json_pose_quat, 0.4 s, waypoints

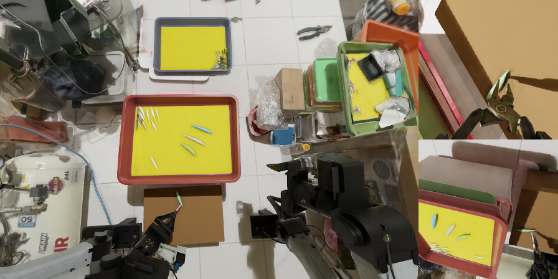R 178 -222 401, 23 42 -88, -97 -1 -26, 92. L 55 93 249, 40 -42 -81, -64 51 -58, 64. Camera 218 -35 912, 17 -4 -98, -5 -100 3
{"right": {"position": [0.178, -0.222, 0.401], "rotation": [0.239, -0.709, 0.661, 0.059], "gripper": 0.092}, "left": {"position": [0.055, 0.093, 0.249], "rotation": [0.099, -0.404, 0.862, -0.289], "gripper": 0.064}}

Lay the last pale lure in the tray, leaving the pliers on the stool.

{"right": {"position": [0.177, -0.222, 0.401], "rotation": [0.239, -0.709, 0.661, 0.060]}, "left": {"position": [0.056, 0.091, 0.243], "gripper": 0.063}}
